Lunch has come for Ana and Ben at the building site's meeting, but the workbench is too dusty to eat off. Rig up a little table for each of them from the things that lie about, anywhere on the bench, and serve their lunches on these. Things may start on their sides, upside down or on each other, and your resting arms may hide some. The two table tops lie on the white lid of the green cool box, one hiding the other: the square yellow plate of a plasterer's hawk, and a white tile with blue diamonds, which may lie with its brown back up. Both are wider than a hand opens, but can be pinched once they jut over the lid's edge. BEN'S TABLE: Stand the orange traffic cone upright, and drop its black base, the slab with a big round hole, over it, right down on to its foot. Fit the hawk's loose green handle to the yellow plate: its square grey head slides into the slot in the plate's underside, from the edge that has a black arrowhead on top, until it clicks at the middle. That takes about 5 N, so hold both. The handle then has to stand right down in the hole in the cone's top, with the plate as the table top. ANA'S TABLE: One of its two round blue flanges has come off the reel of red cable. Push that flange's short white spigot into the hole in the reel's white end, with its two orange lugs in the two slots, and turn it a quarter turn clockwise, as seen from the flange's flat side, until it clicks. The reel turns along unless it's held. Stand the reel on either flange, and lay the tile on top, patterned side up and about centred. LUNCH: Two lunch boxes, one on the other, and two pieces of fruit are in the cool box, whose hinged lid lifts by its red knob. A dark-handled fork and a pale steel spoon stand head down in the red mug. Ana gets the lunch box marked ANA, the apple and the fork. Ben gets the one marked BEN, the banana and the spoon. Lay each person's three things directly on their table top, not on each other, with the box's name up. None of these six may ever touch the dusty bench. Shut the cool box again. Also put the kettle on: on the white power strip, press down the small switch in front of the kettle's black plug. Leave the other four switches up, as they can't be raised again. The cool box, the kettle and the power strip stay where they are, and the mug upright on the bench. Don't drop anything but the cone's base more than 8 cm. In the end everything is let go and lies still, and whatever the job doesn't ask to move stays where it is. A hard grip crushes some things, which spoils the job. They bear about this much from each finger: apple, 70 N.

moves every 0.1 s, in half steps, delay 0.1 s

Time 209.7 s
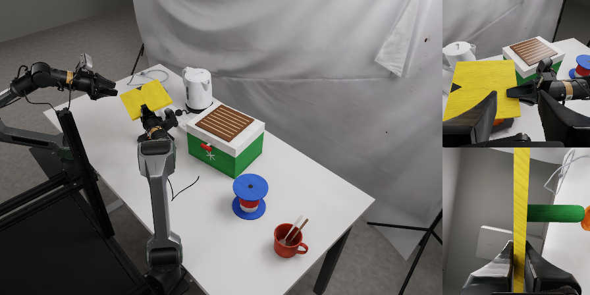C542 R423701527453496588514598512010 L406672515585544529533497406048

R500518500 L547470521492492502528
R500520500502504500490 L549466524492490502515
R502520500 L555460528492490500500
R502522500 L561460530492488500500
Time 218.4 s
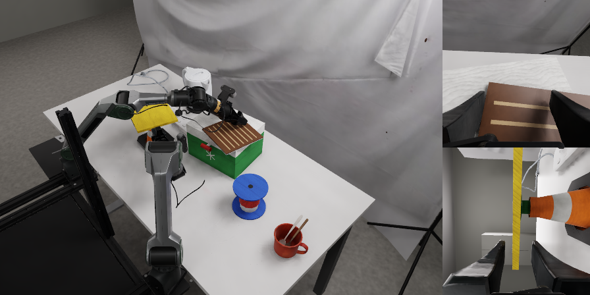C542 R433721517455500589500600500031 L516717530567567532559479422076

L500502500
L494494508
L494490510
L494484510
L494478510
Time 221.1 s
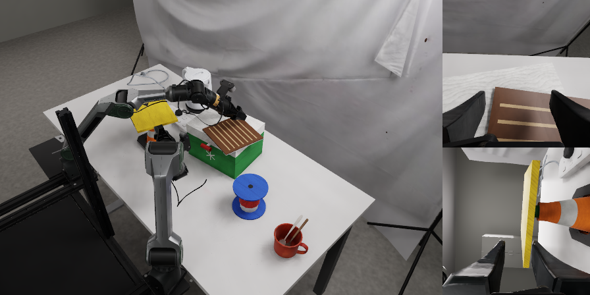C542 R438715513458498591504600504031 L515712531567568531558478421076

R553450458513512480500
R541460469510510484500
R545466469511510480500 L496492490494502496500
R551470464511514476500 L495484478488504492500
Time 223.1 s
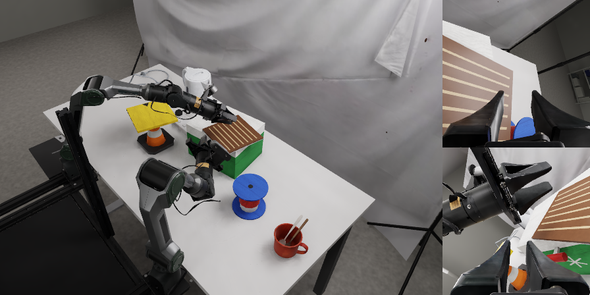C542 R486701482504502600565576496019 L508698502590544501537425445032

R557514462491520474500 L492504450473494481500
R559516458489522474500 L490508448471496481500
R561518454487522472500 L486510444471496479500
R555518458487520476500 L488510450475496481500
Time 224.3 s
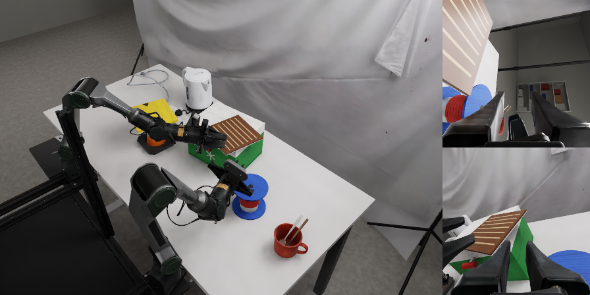C542 R514709458541514590580541457019 L500702479599515495514402487032

R550522443481520481500 L473522481474490483500
R550524441479520481500 L476532493478486483500
R552526438476520483500 L480544503482480483500
R550524439478520483500 L480550509486478486500
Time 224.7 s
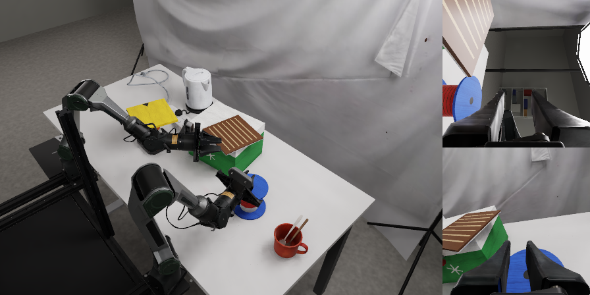C542 R523713448553519583578528444019 L496704476600504501504400501032

R550526437478520485500 L487554522494474490500
R552528436476520487500 L493556532500472494500
R556534432476522489500 L497558538504470496500
R539530451482514493500 L497544528506478498500
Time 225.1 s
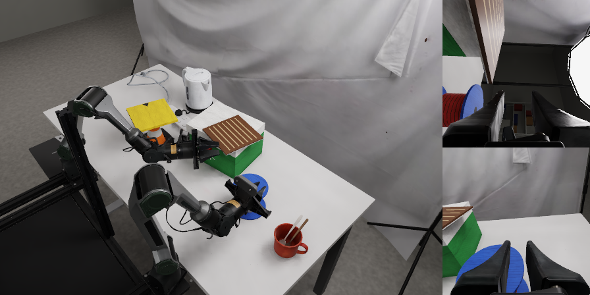C542 R531716437564523573572515432019 L495712481599500516499400505032

R541528453484514496500 L497536522506482498500
R548528449484514496500 L499530520508482498500
R560530440482516495500 L499532522510482500500
R549522453484512496500 L499528518508486500500
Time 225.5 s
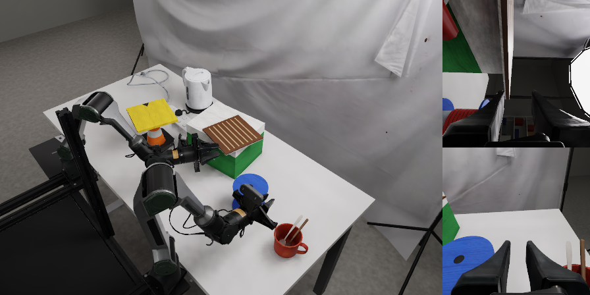C542 R538720429571527565566508425019 L495717485597499526498400503032

R553524456488512498500 L498520510506492500500
R555528458490512500500 L498512502504496500500
R559528456492512500500 L498508500
R553524462492510500500 L498508498
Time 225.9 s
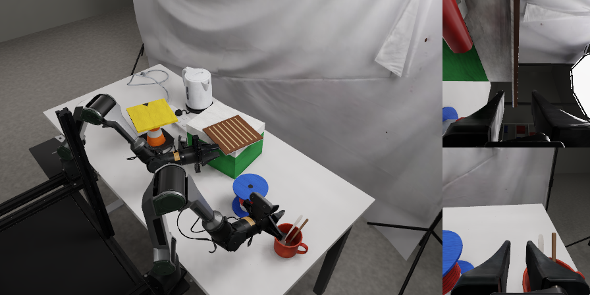C542 R545724422575531559561503421019 L495718486596499529498400502032

R539516473494506498500 L498508498
R533514479496506498500 L498508498
R529514481 L498506498
R529514483498504500500 L500504500
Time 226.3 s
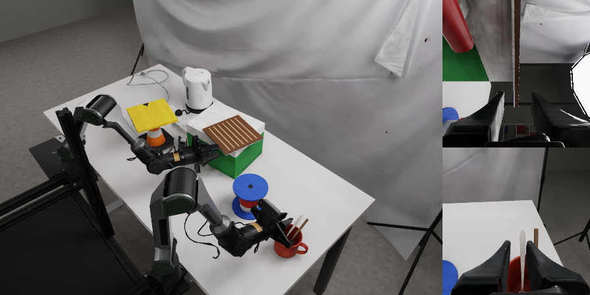C542 R550728418576533556558501419019 L495719486596499529498400501032

R528508485
R524506487498504498500
R522508489
R522508489
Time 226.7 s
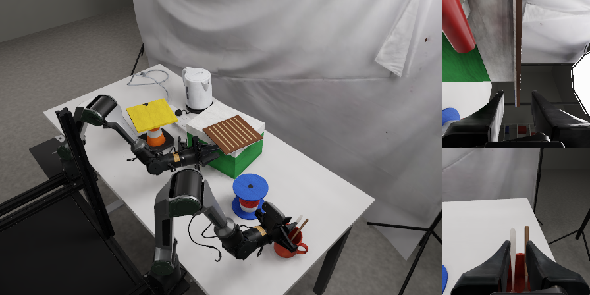C542 R552729416577534554557501418019 L495719486596499530499400500032

R524508487500502500500
R520504491
R516502494
R510502498
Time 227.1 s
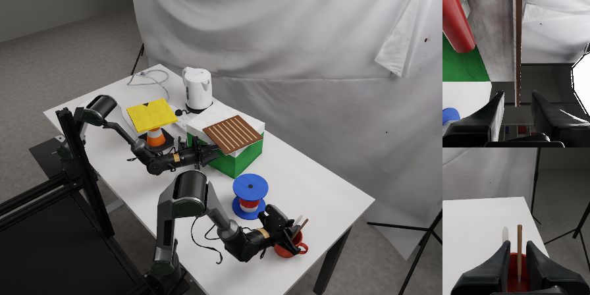C542 R554730414578534553556501417019 L495719486596499530499400500032

R510502498
R508500498
R508500498
R508500500
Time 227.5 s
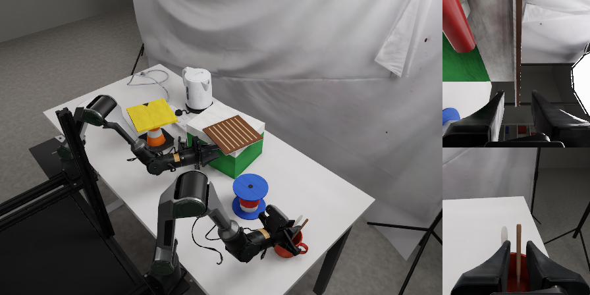C542 R555730414578534553556501417019 L495719486596499530499400500032

R504500500
hold
hold
hold
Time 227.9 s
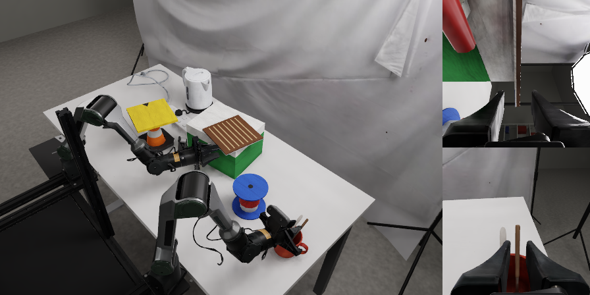C542 R555730414578534553556501417019 L495719486596499530499400500032

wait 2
L524498501
L548498501500498498500
L560500506
L556504514
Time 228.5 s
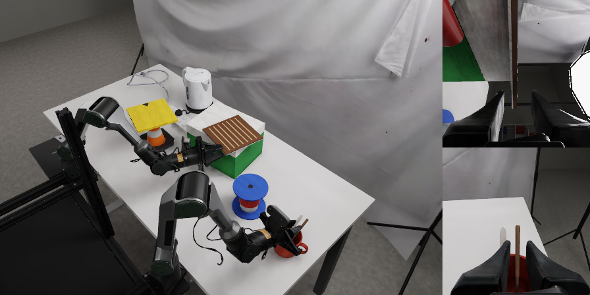C542 R555730414578534553556501417019 L501718485595496530496400500032

L545508517
L528506511
L514506504
L504506498
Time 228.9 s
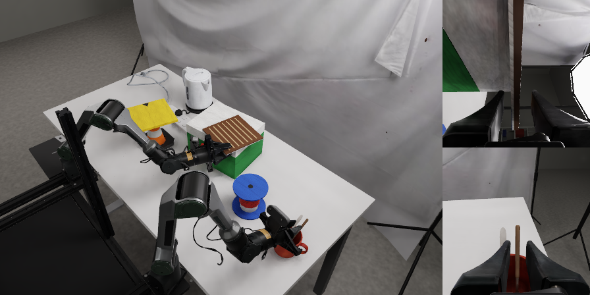C542 R555730414578534553556501417019 L506718488595497531497400500032

L502506498
L502506498
L502504498
L502504498500502502468
L502502500500500502468
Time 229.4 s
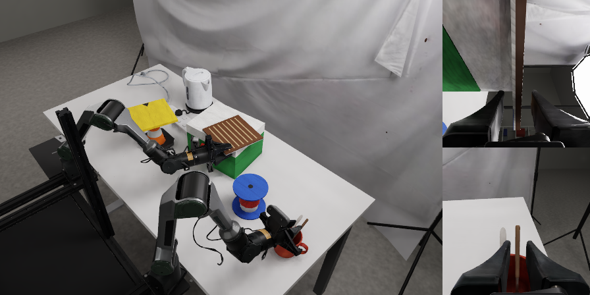C542 R555730414578534553556501417019 L506719487595498530498400500017

L500500500500500500483
L500500500500500500494
L500500500500500500494
L500500500500500500494
L500486500
L500472500
L500462500
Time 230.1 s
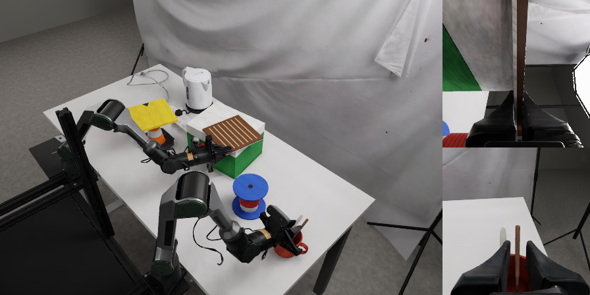C542 R555730414578534553556501417019 L507719487595499530499400500007

L498452500
L498456502
L498462502
L500468504502498494494
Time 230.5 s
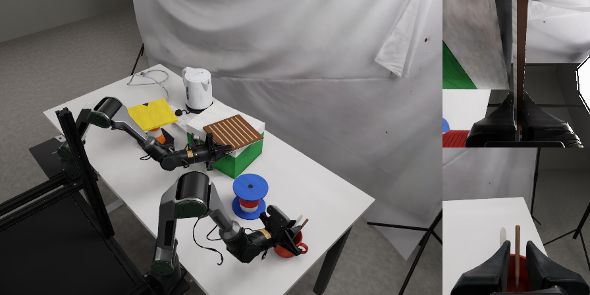C542 R555730414578534553556501417019 L507717487596501529501400501007

L500470504502498494494
L498470504502498494494
L498470504502498492494
L498474504500498494494
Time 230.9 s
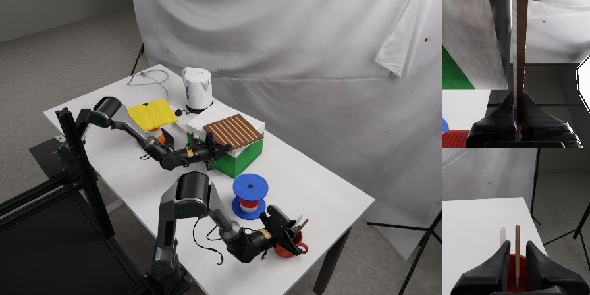C542 R555730414578534553556501417019 L507716487596501529501400500007

L500480502
L500488502
L500494502
hold
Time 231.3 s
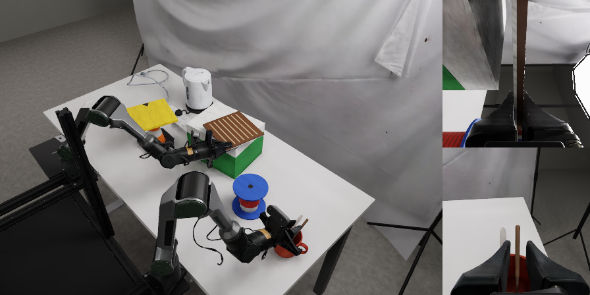C542 R555730414578534553556501417019 L507713487595499530499400500007

hold
hold
hold
R518510513 L504498488506508500494
R535520523498498502500 L511494474512514500494
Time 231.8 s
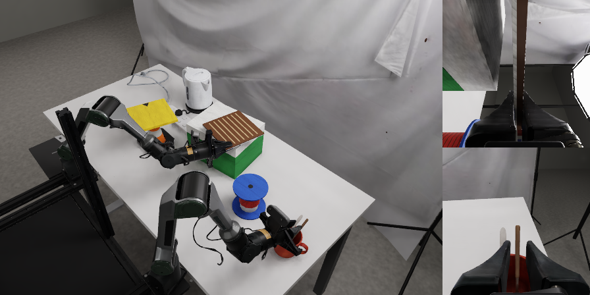C542 R556731414578534553556501417019 L507713487595499530499400500007

R549520533 L515492460520524503494
R553518536 L518494449524530505494
R535512523 L518500443528534509494
R520508511 L514502440528536509494
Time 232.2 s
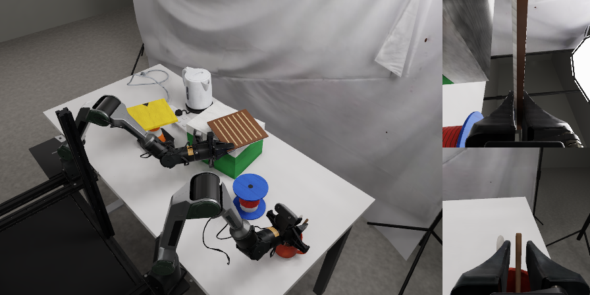C542 R563734419577534554557502418019 L509712481599497516499401489007

R508504502 L510502448526530509494
R504502500 L507502456522526507494
L505504472524516507494
L502504486528508505494
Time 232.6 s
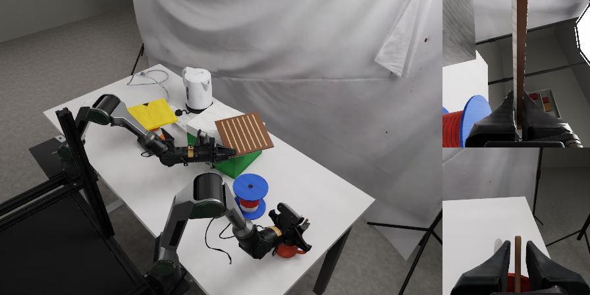C542 R564735419577535554557501418019 L510712474600499501499403476007

R504500502498500498481 L502502494542502503494
R502500500500500498481 L500500498554500502494
R508474506500500500494 L500500498574500502494
R516450510500500500495 L500500498586500503494
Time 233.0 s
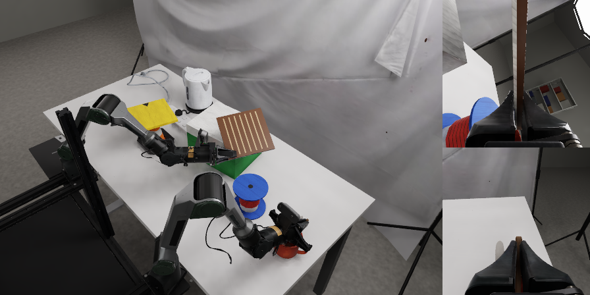C542 R564735419577535553557500418005 L510712474600500500500413451007

R520426515500500500495 L500500498594498503494
R519410519502500498495 L500502498596498503494
R514418516 L500504496584500503494
R512418514 L500504498594498503494
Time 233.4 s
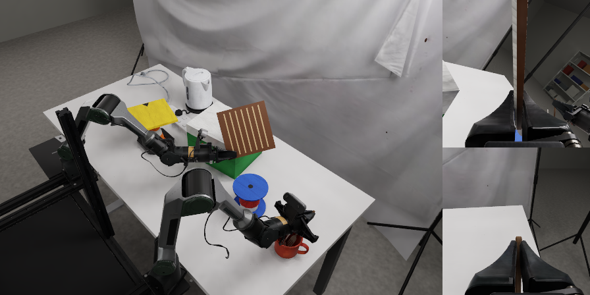C542 R568722422578534552556500417005 L510712474600500499499449414007

R514416514 L500504498606498503494
R508440510 L500504498580498502494
R502466506 L500504498584498503494
R498488502 L500504498594498503494
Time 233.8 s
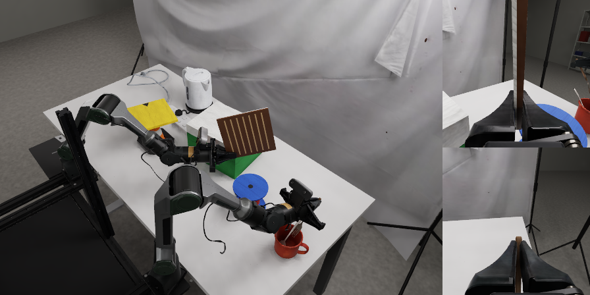C542 R571713423578534553556500417005 L510712474600501499499498400007

R498492502 L500504498614498503494
R498490502 L500506500618498504494
R498490502 L500506500608498503494
R498494500 L500506500598498503494
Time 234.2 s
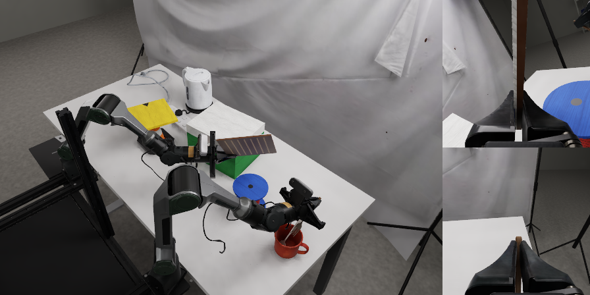C542 R570713423578535553556500417005 L510711474600502499498560420007

L500506500582498502494
L500506500568498502494
L500504500548498503494
L500504500536500503494
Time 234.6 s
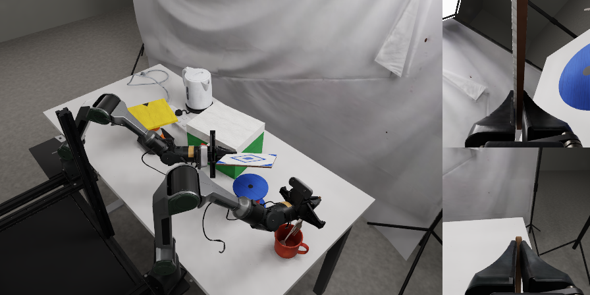C542 R570712423578534553556500417005 L510711474600502499498589454007

L510512502528504501494
L522518505524510499494
L532532509528516497494
L538544509532522495494
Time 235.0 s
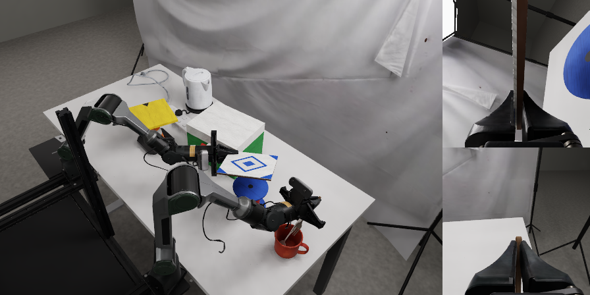C542 R570712423578534553556500417005 L513712475600500495498596472007

L536556509536524495494
L532560509536524495494
L520542505522518499494
L512540502512514500494
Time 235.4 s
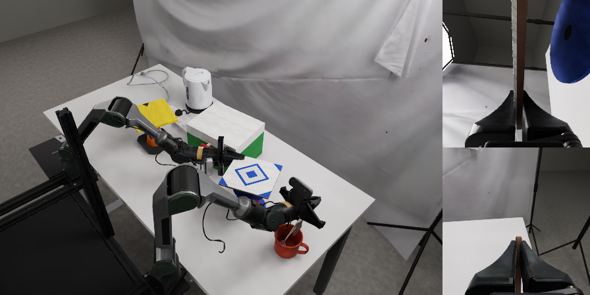C542 R570712423578534553556500417005 L518721477598501482498600495007

L508536500506510500494
L506536500502508500494
L506536504502506500494
L504528504
